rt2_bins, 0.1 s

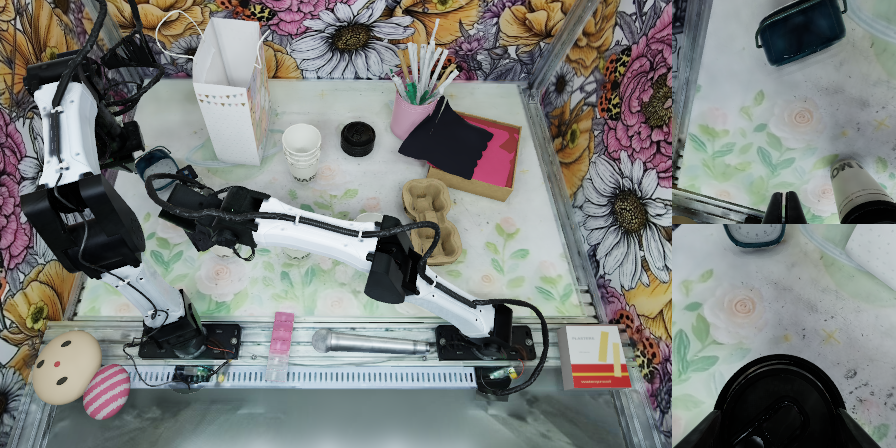R 219 261 139, 51 36 -78, 59 -81 1, 68. L 304 421 200, 8 3 -100, 36 -93 0, 5. Camera -183 24 889, 46 -2 -89, 0 -100 2

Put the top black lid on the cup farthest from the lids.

0 129 128 128 128 128 128 69 128 128 128 128 128 128 242
